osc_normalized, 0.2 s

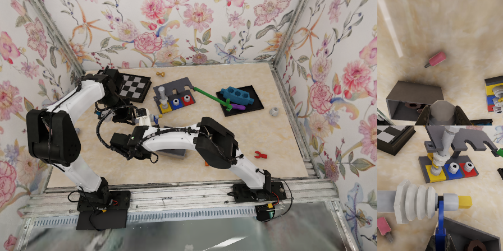R 259 93 129, 83 -17 -52, -3 -96 27, 10. L 303 194 124, 0 -28 -96, 100 -2 1, 27. Camera -183 -39 834, 53 0 -85, -5 -100 -3

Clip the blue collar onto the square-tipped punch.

[-0.004, -0.001, 0.002, 0.000, 0.000, 0.000, 1.00, 0.002, -0.004, 0.002, -0.004, -0.001, 0.012, 1.00]
